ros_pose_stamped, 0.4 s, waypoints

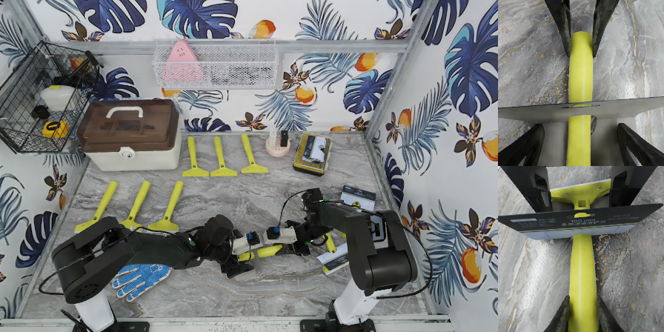R 229 -158 24, -10 66 -75, 99 16 1, 27. L 212 -62 16, 15 -69 -71, -98 -20 -1, 77. Camera -128 -61 883, 62 -1 -78, -1 -100 0
right_pose: {position: {x: 0.2288, y: -0.1578, z: 0.0243}, orientation: {x: -0.603, y: -0.714, z: -0.233, w: 0.268}}
right_gripper: {position: 0.0268}
left_pose: {position: {x: 0.2115, y: -0.0621, z: 0.0160}, orientation: {x: 0.716, y: -0.585, z: 0.297, w: 0.239}}
left_gripper: {position: 0.0773}

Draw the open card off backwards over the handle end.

right_pose: {position: {x: 0.2267, y: -0.1531, z: 0.0273}, orientation: {x: -0.601, y: -0.710, z: -0.239, w: 0.280}}
right_gripper: {position: 0.0000}
left_pose: {position: {x: 0.2067, y: -0.0610, z: 0.0101}, orientation: {x: 0.711, y: -0.592, z: 0.288, w: 0.247}}
left_gripper: {position: 0.0782}
